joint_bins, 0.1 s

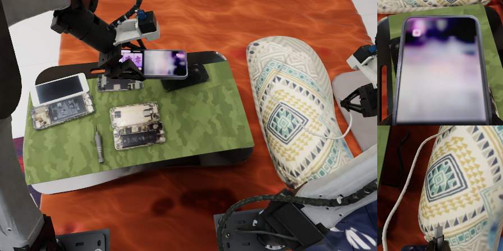R joints -57 111 75 -53 -25 -71, 251 -462 165, 35 23 -91, 28 -95 -13, 8. L joints -12 121 90 -53 41 81, 387 18 193, -5 -66 -75, -100 8 0, 80. Camera -14 -4 689, 42 -12 -90, -13 -99 7

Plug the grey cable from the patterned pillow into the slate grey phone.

134 125 125 126 129 112 0 125 131 127 132 128 127 107
